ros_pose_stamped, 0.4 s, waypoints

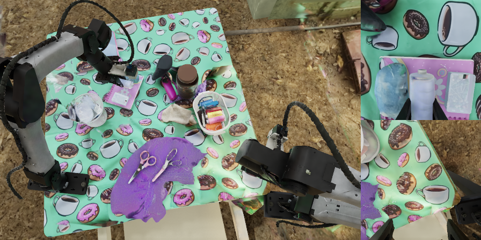R 100 -228 139, 23 3 -97, -28 -95 -10, 67. L 377 243 44, -6 -37 -93, -99 15 1, 26. Camera -17 -24 810, 33 4 -94, 10 -99 -1
right_pose: {position: {x: 0.1003, y: -0.2278, z: 0.1393}, orientation: {x: -0.982, y: 0.148, z: -0.110, w: 0.032}}
right_gripper: {position: 0.0667}
left_pose: {position: {x: 0.3775, y: 0.2425, z: 0.0440}, orientation: {x: 0.639, y: -0.745, z: 0.124, w: 0.148}}
left_gripper: {position: 0.0257}

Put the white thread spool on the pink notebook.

right_pose: {position: {x: 0.1008, y: -0.2275, z: 0.1391}, orientation: {x: -0.982, y: 0.149, z: -0.113, w: 0.029}}
right_gripper: {position: 0.0672}
left_pose: {position: {x: 0.3713, y: 0.2416, z: 0.0299}, orientation: {x: 0.634, y: -0.744, z: 0.129, w: 0.169}}
left_gripper: {position: 0.0191}
